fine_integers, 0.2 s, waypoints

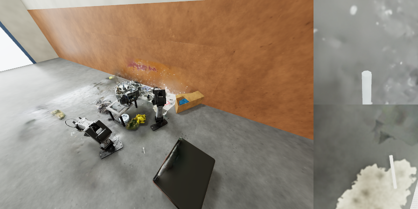R 257 -348 84, 21 10 -97, 54 -84 3, 20. L 202 354 90, 27 1 -96, 79 -58 22, 5. Camera -491 77 903, 61 -38 -69, -52 -85 0
25686,-34764,8392,-29586,-8769,-3537,2037,20177,35364,8999,26668,13772,3793,527

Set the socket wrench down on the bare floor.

27898,-36358,8361,-30142,-9964,-3048,1894,20070,37518,7613,26624,15326,3278,0
